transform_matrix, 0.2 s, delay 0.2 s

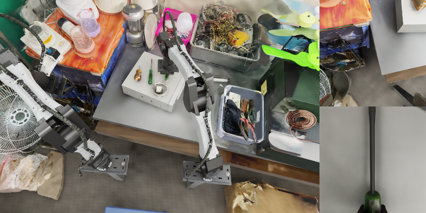R 456 -15 102, 17 3 -99, 9 -100 -1, 17. L 236 387 282, 53 -21 -82, -34 -94 2, 92. Camera -156 -18 884, 47 3 -88, 9 -100 2
right matrix: 0.981 0.093 0.169 0.456 0.089 -0.996 0.027 -0.015 0.171 -0.011 -0.985 0.102; gripper: 0.017
left matrix: 0.777 -0.341 0.529 0.236 -0.270 -0.940 -0.210 0.387 0.568 0.021 -0.823 0.282; gripper: 0.092

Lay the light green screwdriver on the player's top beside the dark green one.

right matrix: 0.978 0.084 0.192 0.458 0.084 -0.996 0.005 -0.012 0.192 0.011 -0.981 0.097; gripper: 0.009
left matrix: 0.777 -0.341 0.530 0.236 -0.270 -0.940 -0.209 0.387 0.569 0.019 -0.822 0.282; gripper: 0.093
